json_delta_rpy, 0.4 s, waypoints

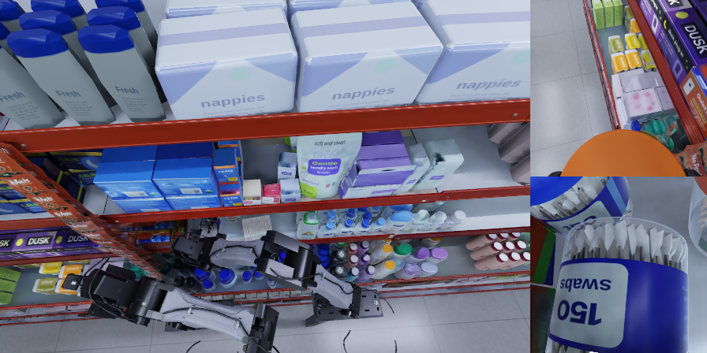R 253 214 33, 66 14 -73, -13 -95 -29, 72. L 58 443 213, 21 77 -60, 97 -25 3, 68. Camera -84 11 980, 51 -1 -86, -6 -100 -2

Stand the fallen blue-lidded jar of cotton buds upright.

{"right": {"position": {"x": -4.5, "y": -14.8, "z": 40.3}, "rotation": {"roll": -13.5, "pitch": -2.8, "yaw": 9.8}, "grip": 0.73}, "left": {"position": {"x": -0.1, "y": -0.1, "z": -0.1}, "grip": 0.69}}
